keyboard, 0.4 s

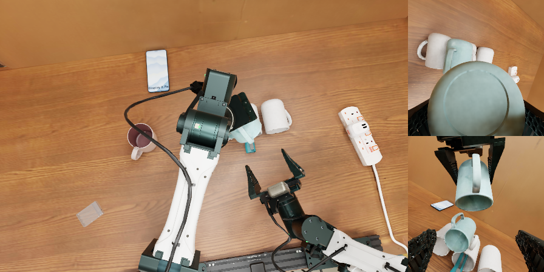R 159 730 84, -42 -6 91, 82 -44 35, 97. L 77 686 196, 40 86 33, 80 -50 33, 75. Camera 957, 0 98 20, 100 0 0

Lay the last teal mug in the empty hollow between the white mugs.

R> a6 f4 w11 k1 l2 L> d7 f7 s5 k2 q1 x41
